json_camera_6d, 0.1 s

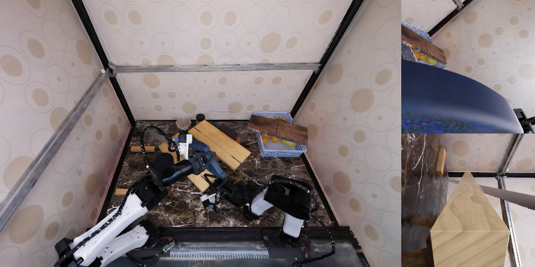R 29 213 805, -78 -48 40, 0 -64 -77, 19. L 37 81 613, 86 -38 34, 31 -13 -94, 28. Camera 891, -1 -65 -76
{"right": {"position": [0.029, 0.213, 0.805], "rotation": [-0.622, 0.602, -0.501, 0.002, -0.639, -0.769], "gripper": 0.019}, "left": {"position": [0.037, 0.081, 0.613], "rotation": [-0.397, -0.918, -0.006, 0.311, -0.128, -0.942], "gripper": 0.028}}

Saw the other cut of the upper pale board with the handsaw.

{"right": {"position": [0.029, 0.216, 0.807], "rotation": [-0.619, 0.607, -0.498, -0.024, -0.648, -0.761], "gripper": 0.000}, "left": {"position": [0.037, 0.081, 0.613], "rotation": [-0.397, -0.918, -0.005, 0.313, -0.130, -0.941], "gripper": 0.000}}
